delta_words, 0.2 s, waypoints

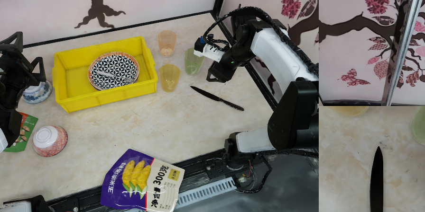R 183 566 452, -31 92 22, 50 -3 86, 45. L -365 431 429, 6 -3 100, -3 -100 -2, 91. Camera 711, 0 87 50, 100 0 0

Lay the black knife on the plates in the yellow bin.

R right 35 up 5 near 20 ccw 4 tipleft 2 open 1 L right 1 tipaway 0 open 1
